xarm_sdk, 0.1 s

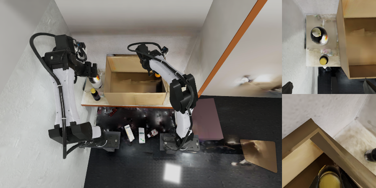R 432 -98 524, 52 -42 -74, -65 -76 -2, 26. L 268 274 674, 46 1 -89, -1 -100 -1, 92. Camera -154 -14 1269, 46 3 -89, 4 -100 -1
right.set_servo_cartesian([432.0, -97.8, 524.4, -178.5, -42.1, -41.3])
right.set_gripper_position(243)
left.set_servo_cartesian([267.9, 274.3, 674.3, -179.1, -27.6, -0.7])
left.set_gripper_position(850)

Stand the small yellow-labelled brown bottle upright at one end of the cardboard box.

right.set_servo_cartesian([447.3, -100.9, 509.8, -180.2, -41.7, -39.6])
right.set_gripper_position(0)
left.set_servo_cartesian([267.9, 274.3, 674.4, -179.1, -27.6, -0.8])
